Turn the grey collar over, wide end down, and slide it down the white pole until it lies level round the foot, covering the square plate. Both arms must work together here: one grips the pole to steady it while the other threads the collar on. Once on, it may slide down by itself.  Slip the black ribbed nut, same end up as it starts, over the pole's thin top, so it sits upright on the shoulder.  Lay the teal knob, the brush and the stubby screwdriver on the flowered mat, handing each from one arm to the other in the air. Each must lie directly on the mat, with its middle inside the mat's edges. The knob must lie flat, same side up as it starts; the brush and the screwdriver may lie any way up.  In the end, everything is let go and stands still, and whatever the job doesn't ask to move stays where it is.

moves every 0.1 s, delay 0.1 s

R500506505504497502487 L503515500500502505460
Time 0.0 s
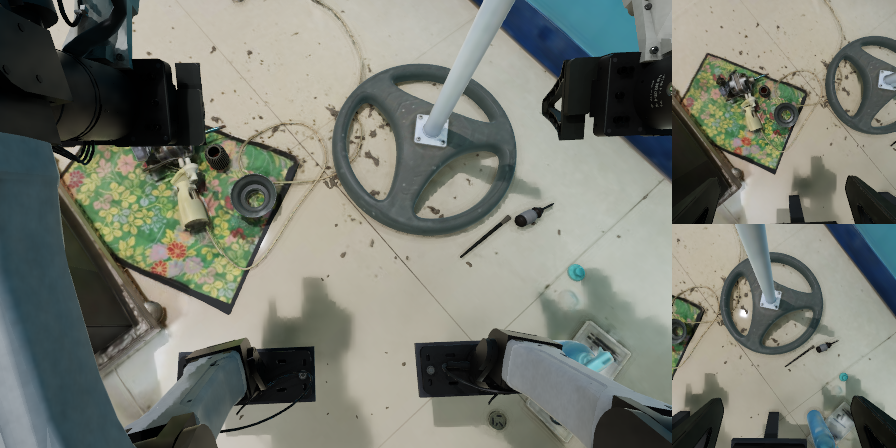C574 R566592312497588547600500506092 L454591310501589546600499500092

R501512509507494503487 L506529499500503509460
R499515510510491505494 L509538497499504513465
R496506505509492505500 L504523495500502511483
R494504504510491506500 L502522495501501513492
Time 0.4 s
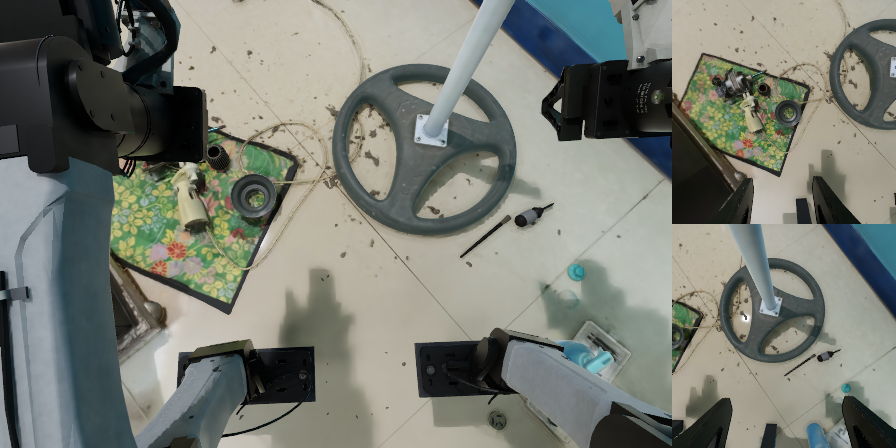C574 R568598316493586550600502509080 L457601310498590544600506494041

R494504508513490506500 L502526497503501514500
R495509509514489507500 L505535495502502516500
R493505505510490505500 L501524495501500512500
R492504506510489506500 L500523496501500513500
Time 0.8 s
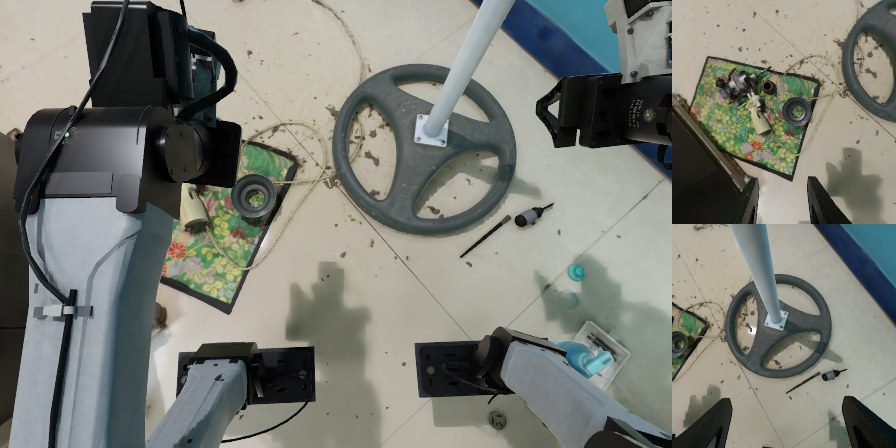C574 R568603319486580558599506516080 L460613309489589544598518489037

R493504509513488506500 L501525499503501514500
R495508510514488507500 L503534497502502516500
R493504505510490505500 L499523497502501513500
R492502506511489506500 L499522497502500513500
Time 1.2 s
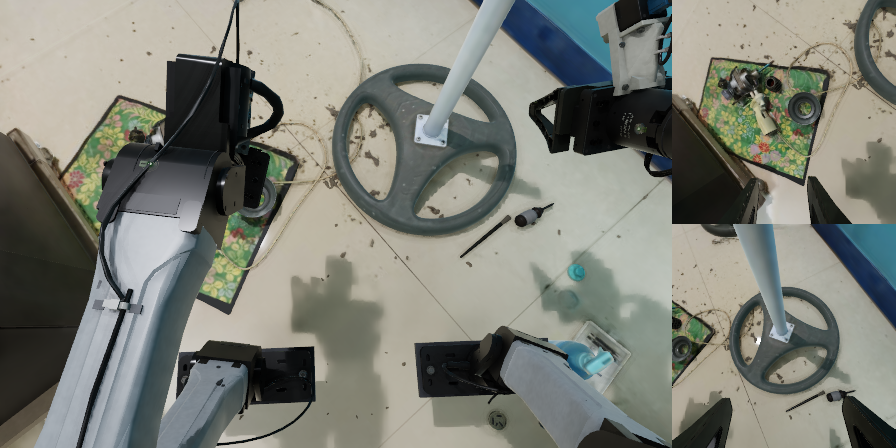C574 R569608323478574564597509524080 L463624309479587545594530484037

R493502509513489506500 L501524500504501514500
R494507510514488507500 L503533498502502516500
R492504506511490506500 L499523497502500513500
R492505506510489506500 L499524499501500513500
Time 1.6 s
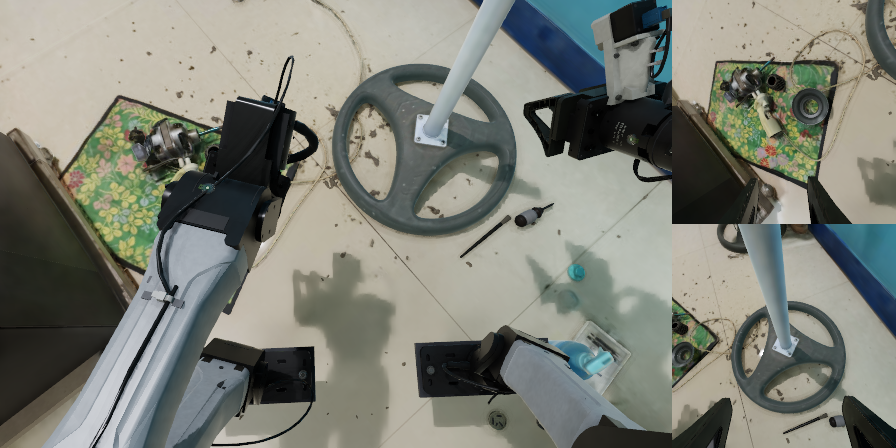C574 R569612326470565570594510532080 L465635308471584547588542480037

R494508509511489506500 L501528501502501514500
R495512511512488507500 L503538499501502516500
R494510507509490507500 L499527497500500513500
R494508506509490507500 L499525497501500514500
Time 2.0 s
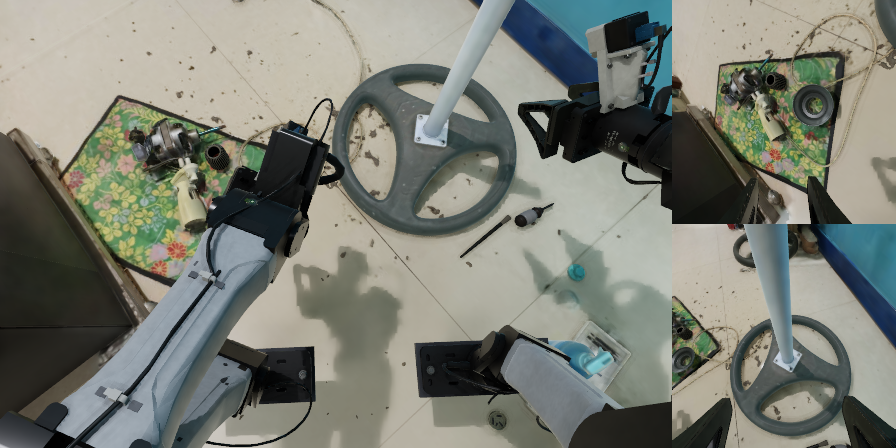C574 R569616330461556573591510541080 L467646308463579548581553476037

R495507508512489507500 L502526501503501514500
R495511510512488508500 L504536499502502516500
R494509505508490507500 L499525497501501513500
R493508505509490507500 L499523498502501514500
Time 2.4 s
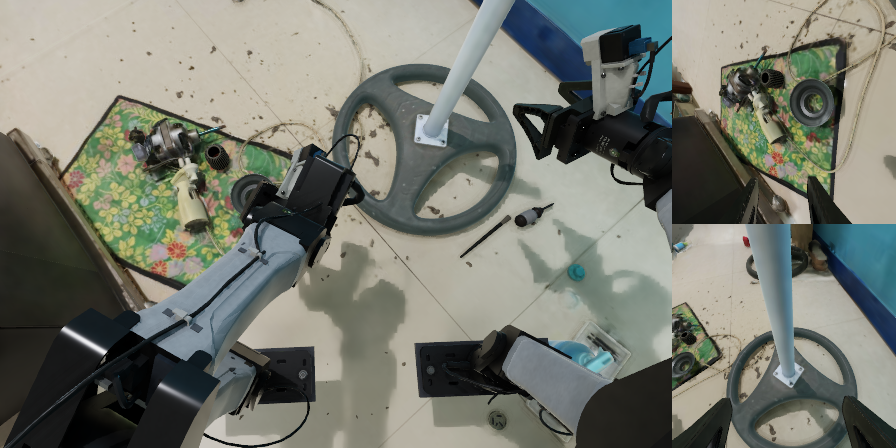C574 R569622334452546575586510549080 L470659307454574549572563471037

R495507507512489507500 L502525501504501514500
R496512508512488508500 L504535499502502517500
R495510503507490508500 L499524496501501514500
R494508503508490507500 L500522498503501513500
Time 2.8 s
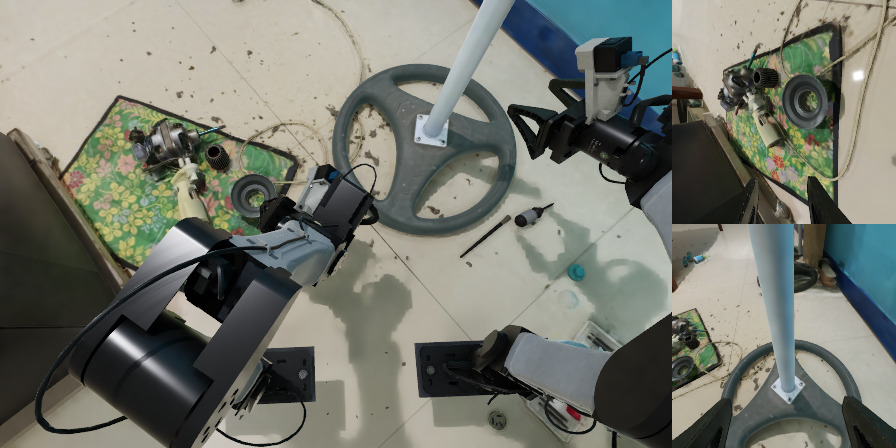C574 R569626337444536575582509557080 L472670307447568551561572467037

R496506506511489507500 L503524502505502513500
R497512507511489508500 L505534500503503516500
R496511502507491508500 L502522501503502513500
R494510502507490509500 L505519507505502511500
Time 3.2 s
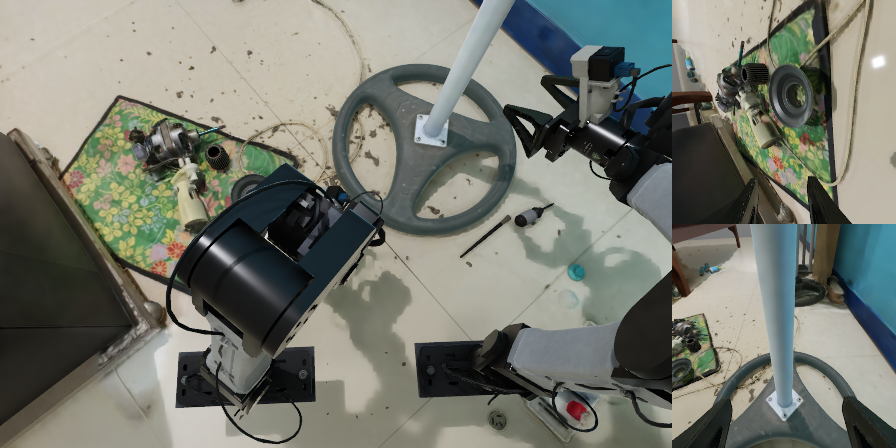C574 R569629341438526574577504563080 L473681305441562552551578464037

R495509506509489509500 L508522511507502511500
R495513506508489510500 L509527509505503513500
R491514506505490511500 L502525510505503512500
R487510506502491511500 L499518514506502508500
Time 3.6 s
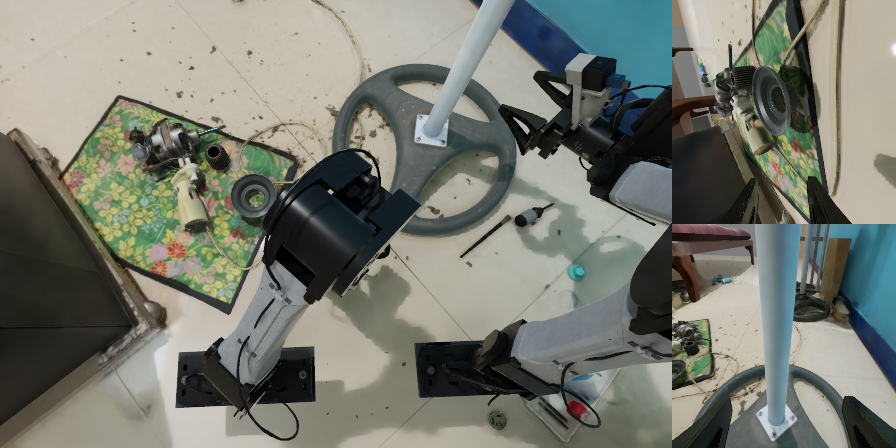C574 R569633345432514572572495569080 L474691306436555554540584463037

R486510505499492511500 L496514514505502508500
R486508502496493510500 L495507509502502508500
R486506502495494509500 L491504509501501507500
R487502504496496506500 L490501511502500505500
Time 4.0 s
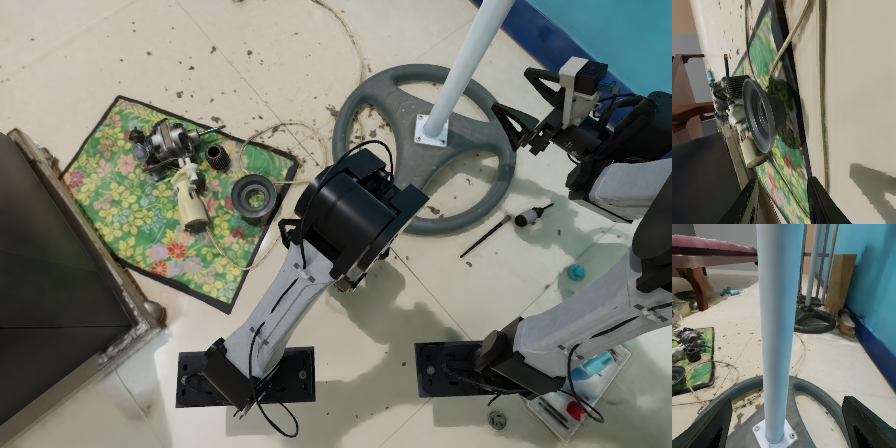C574 R567635348428506569569496572080 L475697309436550558536587465037

R486502505497496505500 L489502510501500505500
R488501506498497504500 L489502507499500506500
R491502507499498503500 L489502505499500506500
R492502508499499503500 L490501506500500505500
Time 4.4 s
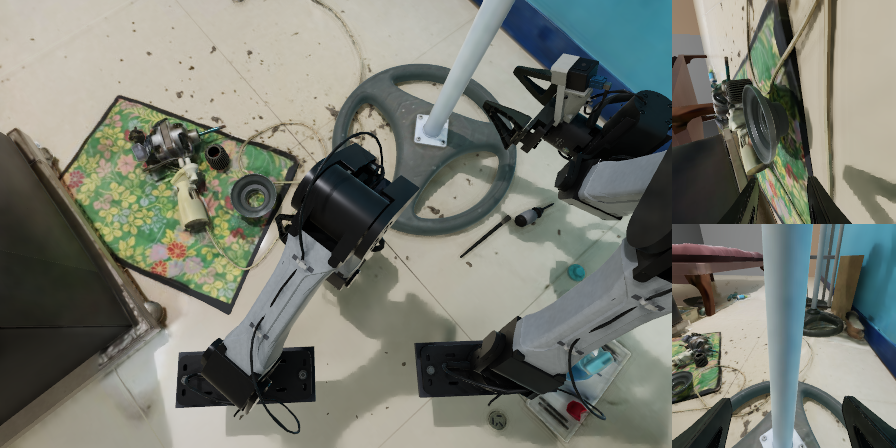C574 R564636349426504567567499575080 L473699311436549559535587466037

R493501509 L490502506500500504500
R494500508 L490501504499500504500
R497499507 L492500502499500504500
R499498506 L495499501499500504500
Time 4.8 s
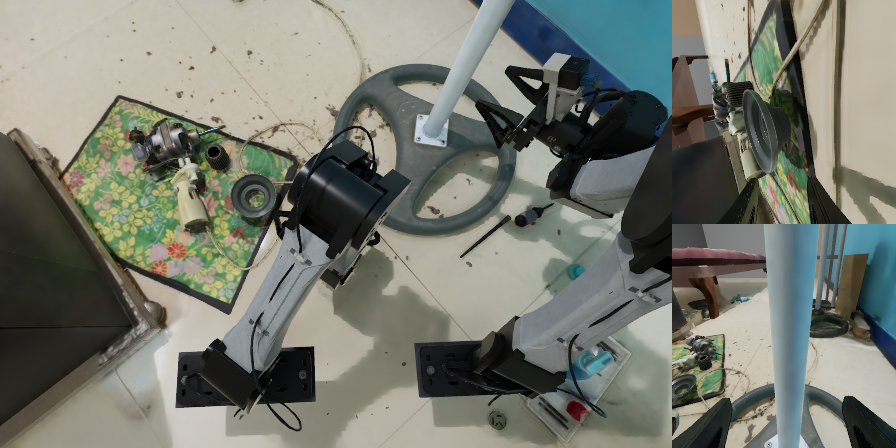C574 R561637350425503566566501575080 L471700314436548560535588466037

R500498505 L496500500499499503500
R500498505 L496500500
R499498505 L495499500
R499498505 L496499500
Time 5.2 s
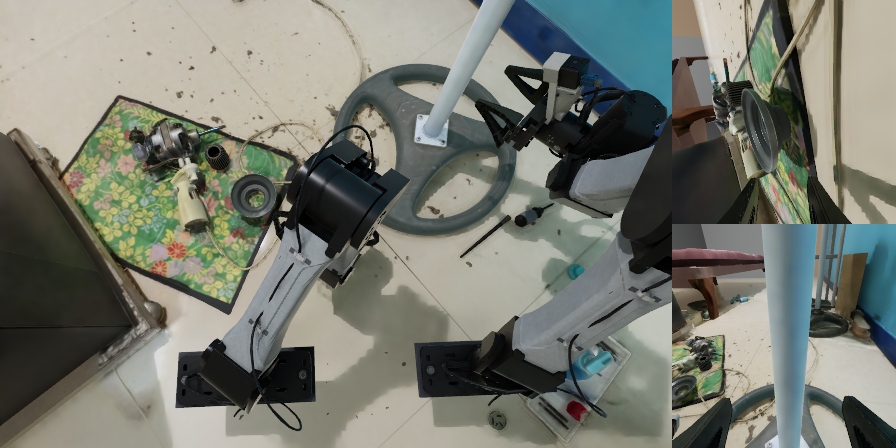C574 R561637350425503566566502575080 L471700313435548559533587465037

R499498505 L496499500
R499498505 L496499500
R499498505 L496499500
R500497505 L496499500
R501497504 L496499500
R501497502 L497499501
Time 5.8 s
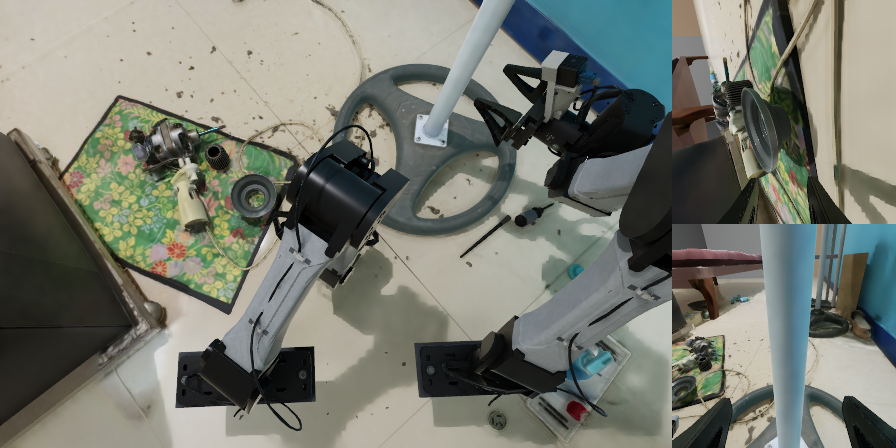C574 R561637351425503566566502575080 L471700313435548559533588465037

R501498502 L498499501
R501498502
R501498502
R501498502
R501498502
R500499501
hold
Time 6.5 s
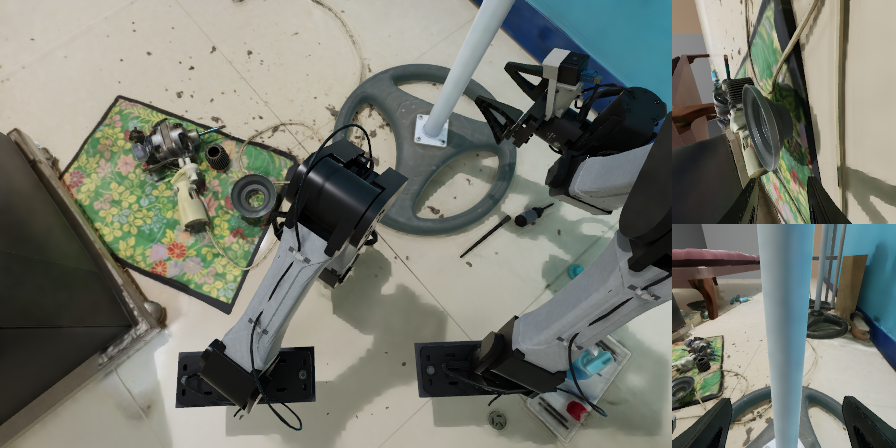C574 R561636351425503566566501575080 L470700313434547558532588465037

hold
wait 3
R495500504501500501500 L497502503
R490500509 L494503506
R487502512499500503500 L492504508
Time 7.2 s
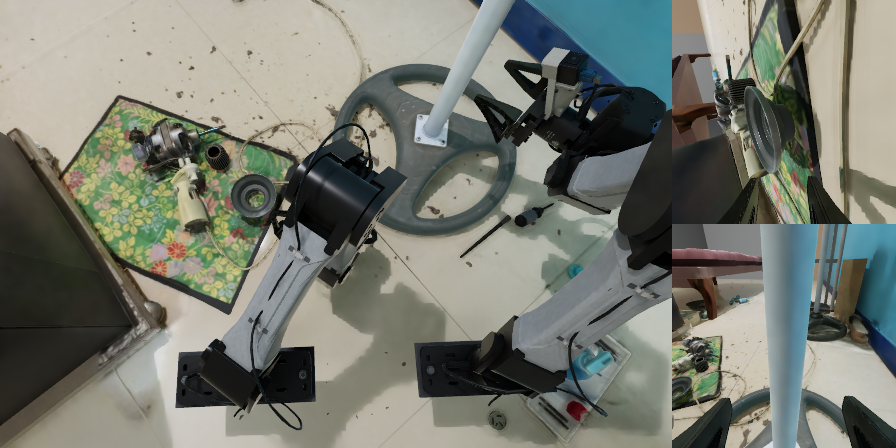C574 R560636352424502566565499576080 L469700314434547559533588467037

R488501513499501503500 L491505508
R494500510499501502500 L495505505497502501500
R495500509499502502500 L496505504497503501500
R495499509 L498505505497503500500
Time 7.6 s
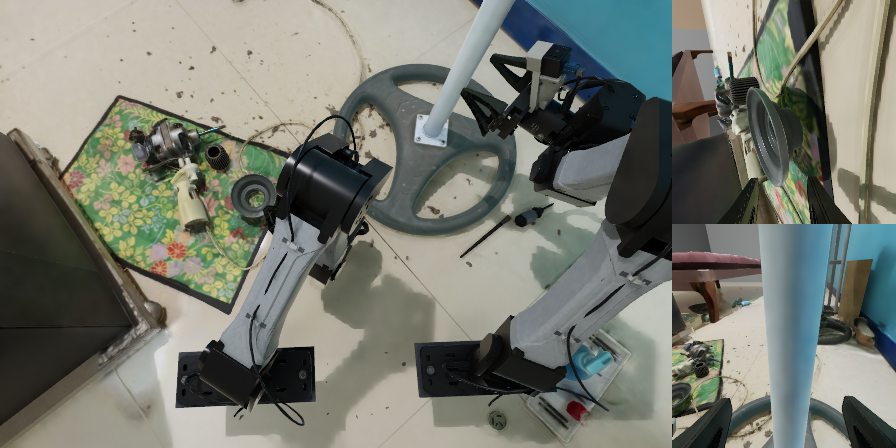C574 R556636356424500565565500576080 L466700317433545559533589469037

R494500509500501502500 L497506504497502500500
R496500507 L499506502496502499500
R498501506 L501506503497503499500
R497500506 L501505505498503498500
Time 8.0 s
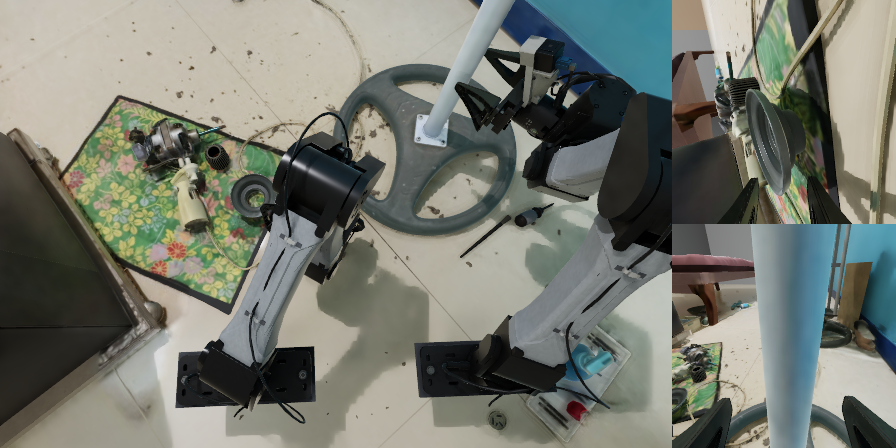C574 R554636358424499565565500576080 L464701318432545558531589468037

R495499507500501501500 L499506505498502498500
R495499507 L499506504498502498500
R497501506 L501505504498502498500
R499501504 L503504503498502498500
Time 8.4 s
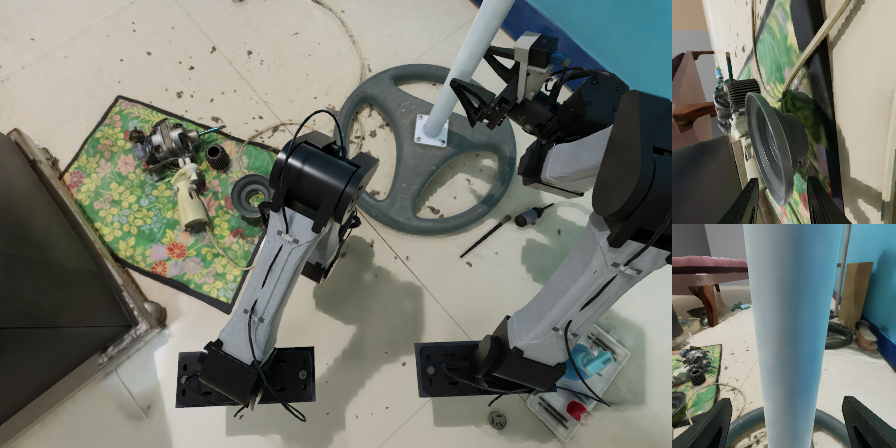C574 R551636360424498565565501576080 L463702319432545558531589468037

R501500502 L504504502498502498500
L503504501498502498500
L503504501498502498500
L503504500498502498500
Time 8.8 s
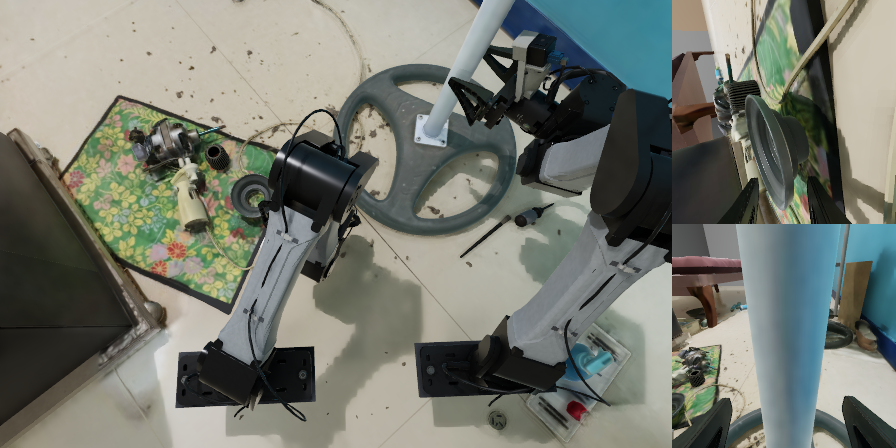C574 R551636360424498565565501576080 L463702320432545558531589467037

L503504500498502498500
L503504500498502498500
L503504500499502498500
L503504500499502497500
L503503500499502497500
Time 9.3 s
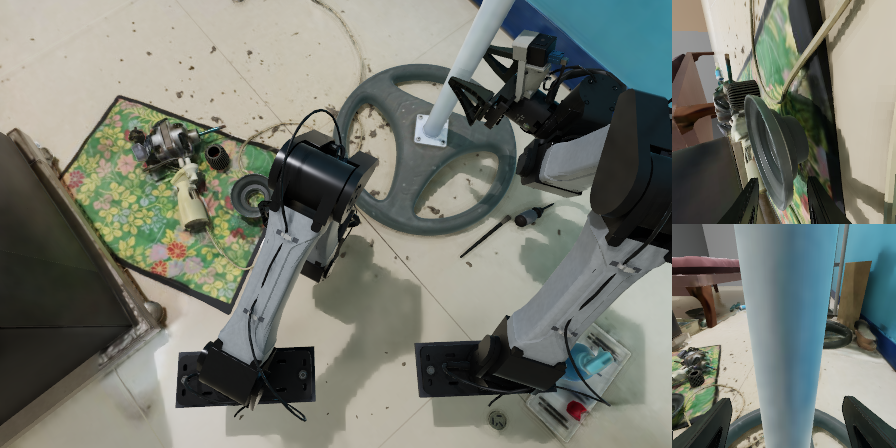C574 R551636360424498566566501576080 L463702320432545558531589467037

L503503501498502498500
L504503501499502498500
L504503500499502498500
L503503500499502498500
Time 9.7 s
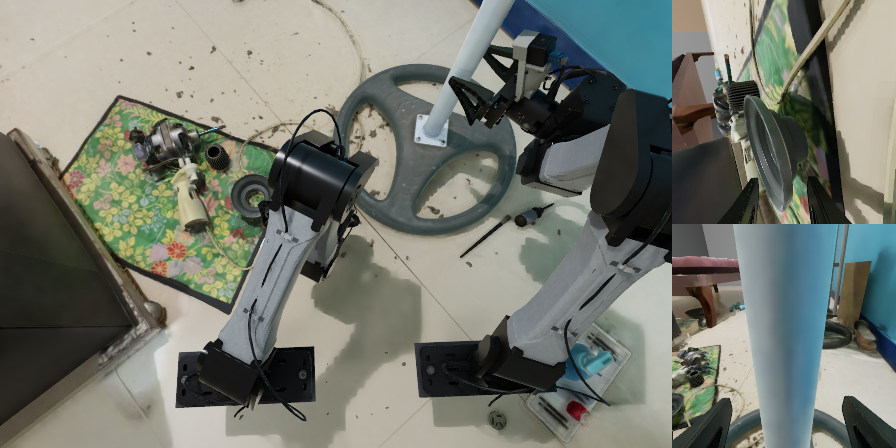C574 R551636360425498566566501576080 L463702320432545558531589467037

L503503500499502498500
L503503500498502498500
L503503500498502498500
L503503500498502498500
